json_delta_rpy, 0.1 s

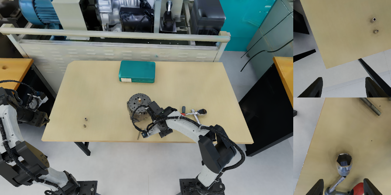R 288 -130 64, 24 -8 -97, 88 44 18, 56. L 290 460 195, 31 -12 -94, -35 -94 0, 60. Camera -99 -23 948, 56 -2 -83, -2 -100 1

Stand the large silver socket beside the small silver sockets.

{"right": {"position": {"x": -0.1, "y": 0.0, "z": -3.6}, "rotation": {"roll": -1.2, "pitch": -0.4, "yaw": -0.1}, "grip": 0.59}}
